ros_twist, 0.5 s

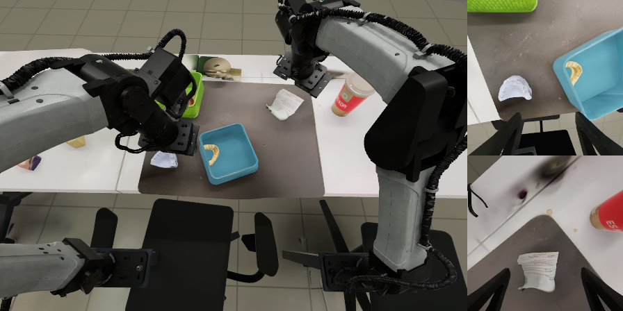R 491 -185 90, 29 -27 -92, -64 -76 2, 93. L 270 139 111, 14 -10 -98, -13 -99 8, 69. Camera 59 8 546, 40 0 -92, 2 -100 1

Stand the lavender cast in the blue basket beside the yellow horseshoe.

right_twist: {linear: {x: 0.000, y: 0.000, z: 0.000}, angular: {x: 0.00, y: 0.00, z: 0.00}}
right_gripper: {position: 0.094}
left_twist: {linear: {x: -0.060, y: 0.126, z: -0.065}, angular: {x: 0.04, y: -0.28, z: -0.42}}
left_gripper: {position: 0.094}
